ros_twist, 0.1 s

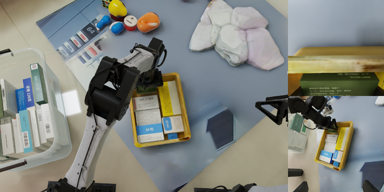R 274 -295 338, 42 70 -58, 41 -71 -57, 70. L 424 43 62, -1 -1 -100, 16 -99 1, 82. Camera 50 40 971, 34 1 -94, 4 -100 1

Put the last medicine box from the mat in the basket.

right_twist: {linear: {x: 0.000, y: 0.000, z: 0.000}, angular: {x: 0.00, y: 0.00, z: 0.00}}
right_gripper: {position: 0.070}
left_twist: {linear: {x: 0.003, y: -0.007, z: 0.004}, angular: {x: 0.00, y: 0.00, z: 0.00}}
left_gripper: {position: 0.079}
